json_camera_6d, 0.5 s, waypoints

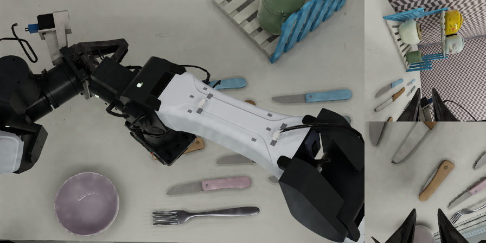R -35 43 826, 1 35 94, 74 63 -24, 35. L -103 -122 771, 80 -55 24, 13 -23 -97, 20. Camera 853, -1 -32 -95
{"right": {"position": [-0.035, 0.043, 0.826], "rotation": [0.678, -0.692, 0.249, 0.735, 0.632, -0.244], "gripper": 0.035}, "left": {"position": [-0.103, -0.122, 0.771], "rotation": [-0.587, -0.802, 0.111, 0.129, -0.228, -0.965], "gripper": 0.020}}

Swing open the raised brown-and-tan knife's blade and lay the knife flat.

{"right": {"position": [-0.053, 0.054, 0.837], "rotation": [0.763, -0.614, 0.201, 0.645, 0.715, -0.269], "gripper": 0.036}, "left": {"position": [-0.103, -0.122, 0.771], "rotation": [-0.585, -0.803, 0.111, 0.130, -0.228, -0.965], "gripper": 0.020}}
